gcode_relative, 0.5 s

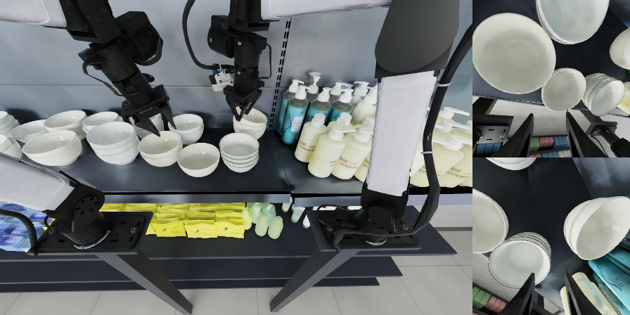R 282 -28 160, 19 2 -98, 78 -61 14, 37. L 204 177 157, 19 -24 -95, 36 -89 29, 39. Camera -174 2 389, 75 -3 -66, -2 -100 2

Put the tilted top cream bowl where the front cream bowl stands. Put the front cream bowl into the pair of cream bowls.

T1 G91 G1 X26.6 Y-13.9 Z-1.5 A3.4 B0.2 C2.9 S37.3
T2 G91 G1 X-17.1 Y-11.4 Z-23.5 A2.5 B4.1 C2.3 S37.7
